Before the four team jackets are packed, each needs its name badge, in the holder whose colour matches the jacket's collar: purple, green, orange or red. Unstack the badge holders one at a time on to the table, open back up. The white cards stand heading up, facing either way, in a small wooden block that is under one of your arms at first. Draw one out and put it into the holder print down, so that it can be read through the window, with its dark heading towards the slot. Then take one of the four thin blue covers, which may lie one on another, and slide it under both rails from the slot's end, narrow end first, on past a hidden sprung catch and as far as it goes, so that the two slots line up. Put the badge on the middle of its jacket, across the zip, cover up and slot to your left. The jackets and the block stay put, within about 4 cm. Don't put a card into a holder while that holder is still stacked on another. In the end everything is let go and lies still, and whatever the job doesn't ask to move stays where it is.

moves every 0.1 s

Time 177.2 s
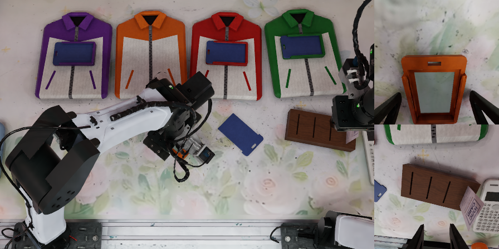C572 R584690311496600506600504501033 L489717311501600500436501424089

R533481503497514496500 L502487499
R532491503496515496500 L503476500
R527500501496516495500 L503466501
R521500502497513496500 L499462505498495496500
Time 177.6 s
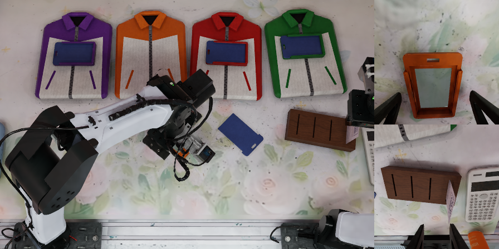C572 R592691310499600497599501487033 L490713311500600499436499424089

R516495504501509497500 L493463508496490493500
R510489506504505497500 L486471510493487492500
R508488507505503497500 L483479511493486492500
R508488507505503498500 L487483509494488493500
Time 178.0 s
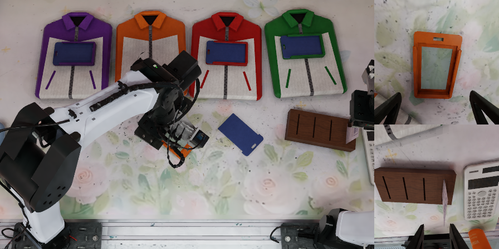C572 R594692310500600495599500483033 L485708315505600494444498417089

R507488507505503498500 L494484505496491493500
R506489506504502498500 L497486504496492493500
R503492503503501499500 L498487504497492493500
R502495500 L497489506497492493500
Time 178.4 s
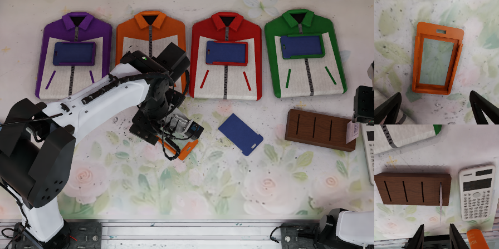C572 R595690312501600498598499482033 L483708316510599490450496414089

R501497499 L497491506497492494500
R500498500 L497492505497492494500
L499493504497493495500
L500494502495471499500
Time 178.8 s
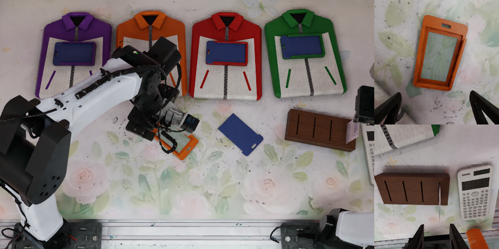C572 R596689311501600499598498481033 L481708318513598488454495411089

L502494501492450502500
L502494500489432505500
L502494500488422507500
L501494501487417508500
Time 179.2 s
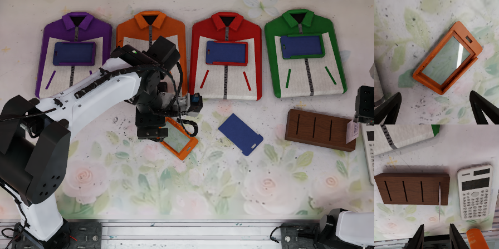C572 R596689311501600499598498481033 L481708318514598488512486402089

L501494501487415508500
L501494501486414509500
L501494501486413509500
L500494501486413509500
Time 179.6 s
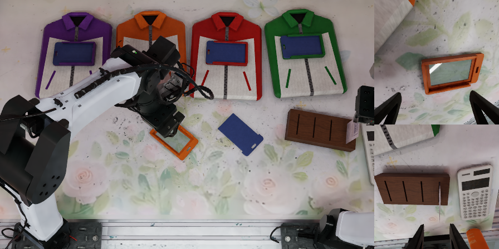C572 R596689311501600499598498481033 L482708317514598487579481442089

L500495501486413509500
L500495502486413510500
L499495502486413510500
L499495502487413510500
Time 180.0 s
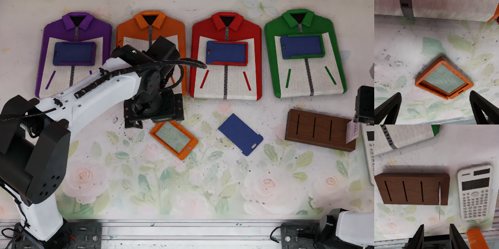C572 R596689311501600499598498481033 L482707317514598486598489519089

L499495502487413511500
L499495502490436508500
L498495501494459505500
L498495501497477502500
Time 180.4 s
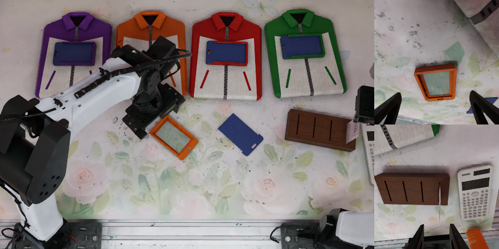C572 R596689311501600499598498481033 L482707318514598486572500569089

L498495502499487501500
L498495501500492500500
L498495501500495500500
L498495501500497500500
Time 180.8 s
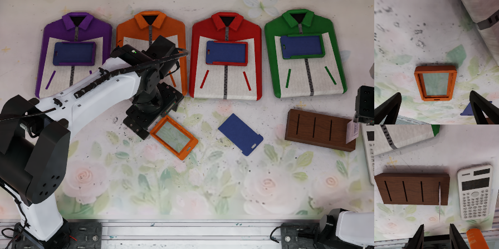C572 R596689311501600499598498481033 L482707318514598486566501575089

L499495500
L499495500
L500496499
L499497499
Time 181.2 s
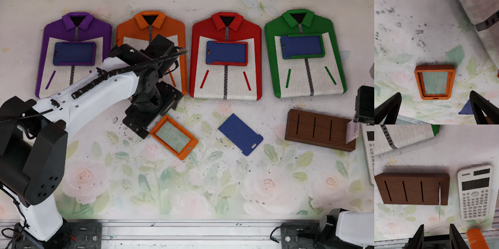C572 R596689311501600499598498481033 L482707318515598487565501576089

hold
hold
hold
hold
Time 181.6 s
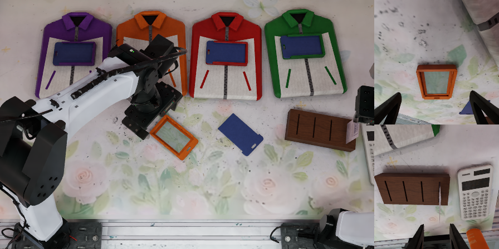C572 R595689311501600499598499481033 L482706318514598486565501576089

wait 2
R500506499 L500508502
R500511499 L500514503
R500515498 L499519504
R500512499 L499519502
R500511500 L499521501
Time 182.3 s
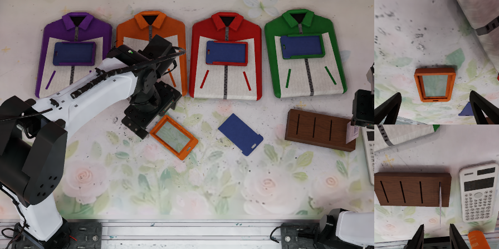C572 R595692311501600498598499481033 L482707319515598487565500576089

R500510501 L500521500
R500512500 L500523499
R500512500 L499524499
R500511500 L499522499
